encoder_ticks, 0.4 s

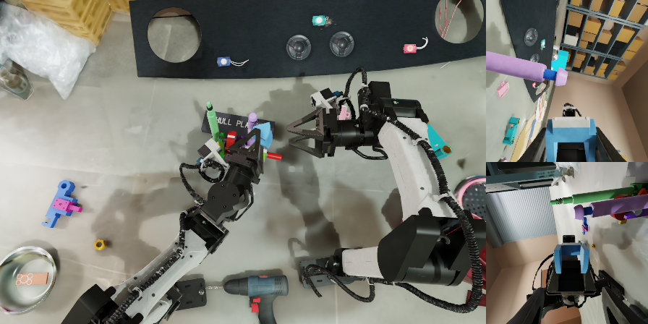R joints -12 93 76 -74 -78 5, 311 -130 270, 20 96 -22, -15 -19 -97, 57. L joints -47 80 34 45 -14 -104, 322 -52 252, 84 -54 -2, 14 18 97, 44. Camera 87 17 829, 30 -5 -95, -15 -99 0
1908,3104,2909,1203,1165,2103,57,1517,2963,2440,2555,1885,869,44

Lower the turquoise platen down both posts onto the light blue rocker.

1854,3086,2975,1099,1185,2020,58,1558,2874,2450,2347,1961,1044,0
